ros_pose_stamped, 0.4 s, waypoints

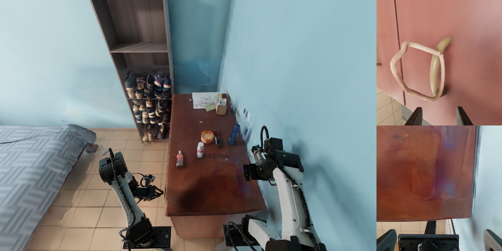R 196 -269 200, 25 0 -97, 0 -100 0, 92. L 230 216 -108, 12 -84 -53, 4 -53 85, 36. Camera -96 43 839, 70 -1 -72, -2 -100 0
right_pose: {position: {x: 0.1956, y: -0.2694, z: 0.2002}, orientation: {x: 0.992, y: -0.001, z: 0.127, w: 0.001}}
right_gripper: {position: 0.0925}
left_pose: {position: {x: 0.2299, y: 0.2157, z: -0.1084}, orientation: {x: 0.873, y: 0.044, z: 0.044, w: 0.483}}
left_gripper: {position: 0.0362}

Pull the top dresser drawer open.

right_pose: {position: {x: 0.1956, y: -0.2692, z: 0.1999}, orientation: {x: 0.992, y: 0.000, z: 0.127, w: 0.000}}
left_pose: {position: {x: 0.2483, y: 0.2251, z: -0.1064}, orientation: {x: 0.878, y: 0.045, z: 0.081, w: 0.469}}
left_gripper: {position: 0.0360}
